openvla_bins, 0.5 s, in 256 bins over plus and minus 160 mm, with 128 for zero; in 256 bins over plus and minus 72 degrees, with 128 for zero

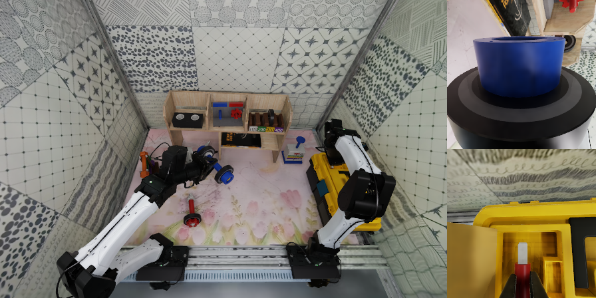R 528 55 847, 54 43 72, -2 86 -51, 14. L -39 55 698, 68 -19 70, 34 -77 -54, 24. Camera 881, 1 -62 -78

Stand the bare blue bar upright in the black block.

129 133 135 128 128 128 0 128 128 128 128 128 128 0
